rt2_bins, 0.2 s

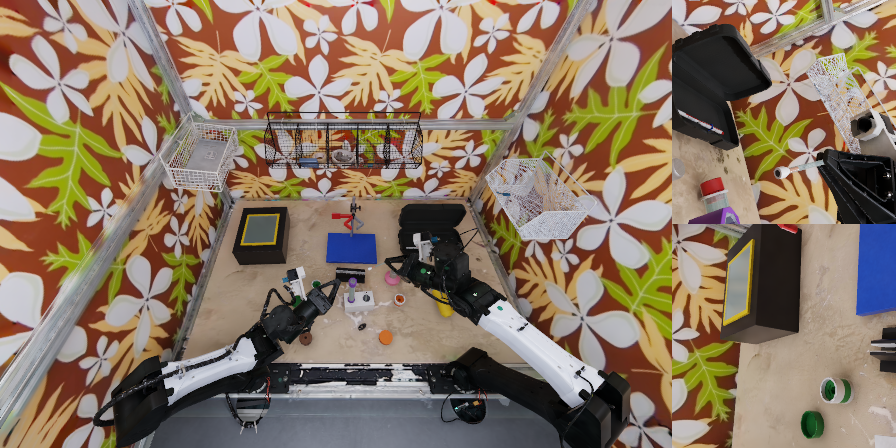R 260 -86 244, 57 71 -40, 6 -53 -85, 4. L 203 69 223, 72 -69 4, -31 -26 91, 24. Camera -125 60 896, 63 1 -78, 0 -100 -1

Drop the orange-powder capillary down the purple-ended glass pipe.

0 132 144 131 173 133 118 250 132 108 139 99 155 141 189
